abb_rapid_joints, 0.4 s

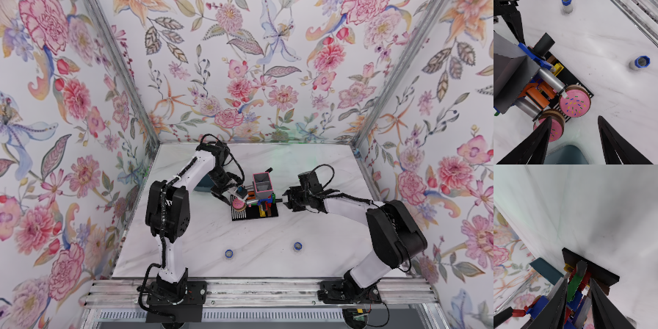R joints 23 95 49 -7 -14 104, 348 -109 66, 43 45 -78, -85 -10 -53, 31. L joints -19 112 96 -76 28 113, 314 115 140, -18 -42 -89, -77 63 -14, 66. Camera -124 71 882, 63 -1 -77, 0 -100 1
T_ROB_R: MoveAbsJ [23.2,95.2,49.2,-7.5,-13.8,104.2], vmax, fine, tool0;
T_ROB_R: g_MoveTo 30.5;
T_ROB_L: MoveAbsJ [-18.8,112.0,96.0,-76.4,27.5,113.2], vmax, fine, tool0;
T_ROB_L: g_MoveTo 66.1;

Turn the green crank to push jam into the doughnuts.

T_ROB_R: MoveAbsJ [23.2,95.4,49.3,-8.4,-15.3,105.0], vmax, fine, tool0;
T_ROB_R: g_MoveTo 30.0;
T_ROB_L: g_MoveTo 66.7;
